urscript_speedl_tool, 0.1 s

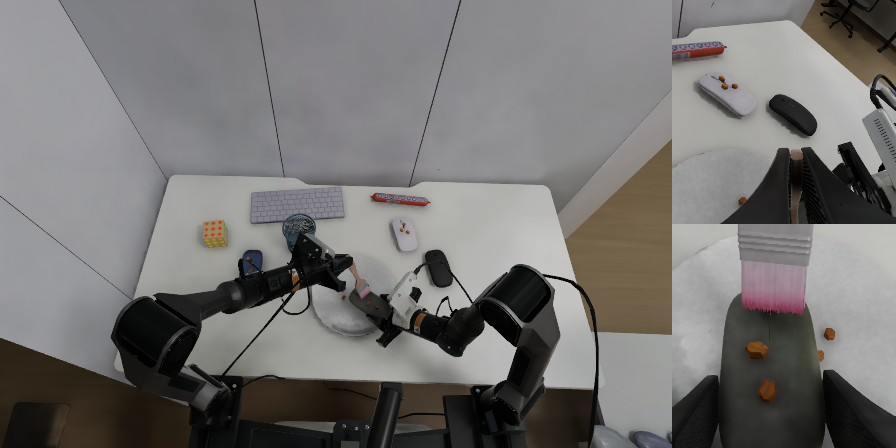R 108 969 323, -63 62 47, 60 0 80, 56. L 26 826 386, 82 36 45, 57 -45 -68, 5. Camera 1029, 0 86 50, 100 0 0

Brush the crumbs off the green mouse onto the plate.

speedl(in_tool([0.000, 0.000, 0.000, 0.00, 0.00, 0.00]), a=5) # right
rq_move(216) # right
speedl(in_tool([-0.036, 0.135, 0.036, 0.02, 0.01, 0.03]), a=5) # left
rq_move(255) # left
